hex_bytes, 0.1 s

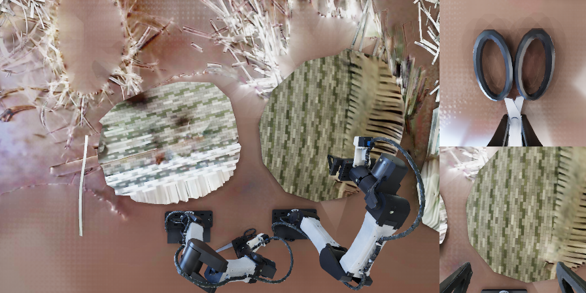R 499 836 -42, 0 89 46, 100 1 -2, 93. L 203 1126 -414, -1 100 1, 37 1 -93, 15. Camera 1143, 10 99 0, 99 -10 0

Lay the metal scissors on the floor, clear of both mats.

80080080080080080000080080080080C7F6804FFF
